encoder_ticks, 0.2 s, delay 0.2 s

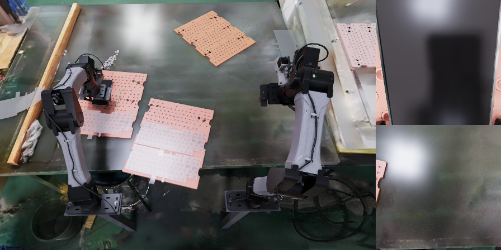R joints -13 76 99 -85 -5 -12, 273 -358 307, 47 -1 -88, -1 -100 0, 92. L joints 6 133 111 -57 1 9, 493 362 27, 18 1 -98, -5 -100 -2, 92. Camera -194 -45 932, 51 -2 -86, -2 -100 1
1894,2917,3172,1086,1992,1916,92,2117,3565,3312,1405,2058,2145,92

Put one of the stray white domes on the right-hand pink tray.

1894,2917,3172,1086,1992,1916,92,2118,3462,3324,1407,2073,2148,92
